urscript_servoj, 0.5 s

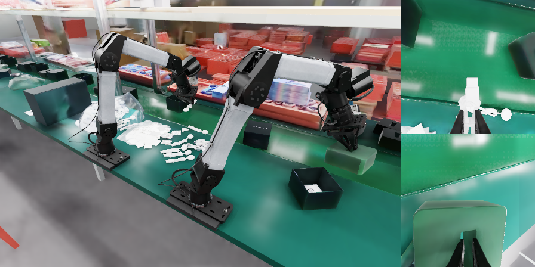R joints -40 113 101 -55 20 -34, 323 -575 162, 7 -51 -86, -21 -85 48, 12. L joints -22 103 79 -41 -11 -30, 410 97 121, 47 2 -88, 15 -99 6, 14. Camera -393 -500 545, 71 48 -52, 55 -83 -1
servoj([-0.6916, 1.9759, 1.7674, -0.9533, 0.3546, -0.5852]) # right
rq_move(222) # right
servoj([-0.3918, 1.7928, 1.3764, -0.7110, -0.1935, -0.5164]) # left
rq_move(216) # left

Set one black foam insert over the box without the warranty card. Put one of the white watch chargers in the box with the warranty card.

servoj([-0.6706, 1.8928, 1.7154, -1.1133, 0.4863, -0.3541]) # right
rq_move(204) # right
servoj([-0.2593, 1.9072, 1.5363, -0.7920, -0.1991, -0.4980]) # left
rq_move(255) # left
